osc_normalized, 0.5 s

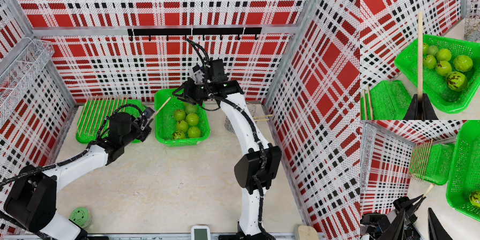R 465 -59 344, 37 80 -47, 21 -56 -80, 30. L 433 62 232, 81 -48 -34, -58 -73 -37, 6. Camera -125 -70 903, 64 0 -77, -1 -100 -1

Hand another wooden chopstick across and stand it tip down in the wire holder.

[0.002, 0.001, -0.001, 0.000, -0.004, -0.001, 0.36, 0.001, -0.001, 0.011, 0.001, -0.007, 0.003, 1.00]
